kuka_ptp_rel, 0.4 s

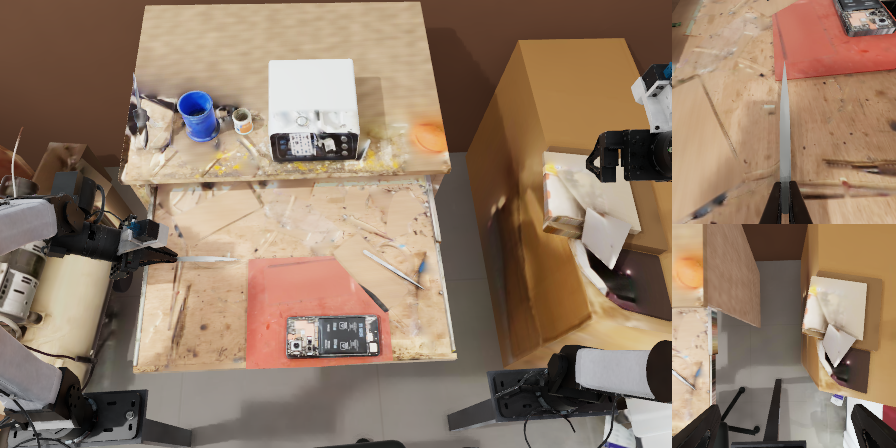R joints -13 78 98 -84 -5 -11, 277 -448 298, 44 -1 -90, -2 -100 0, 95. L joints 0 101 49 -39 53 95, 265 264 45, -1 -80 -60, -100 6 -6, 7. Camera -88 9 885, 44 -5 -90, -6 -100 3

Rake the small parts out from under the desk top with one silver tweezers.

L: PTP_REL {A1 -12.69, A2 -12.71, A3 -13.44, A4 31.33, A5 -9.53, A6 -36.43}
L: GRIP(0.0)
